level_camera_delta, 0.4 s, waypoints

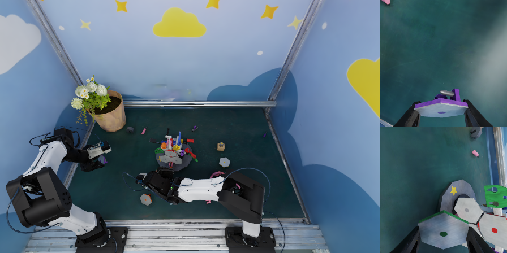R -134 794 364, -30 64 71, 20 -68 70, 53. L -421 765 417, 34 89 29, 45 12 -88, 54. Camera 889, 0 77 63, 100 0 0

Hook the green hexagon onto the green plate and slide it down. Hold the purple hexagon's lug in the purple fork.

R493464535564525523459 L579475532516499447459
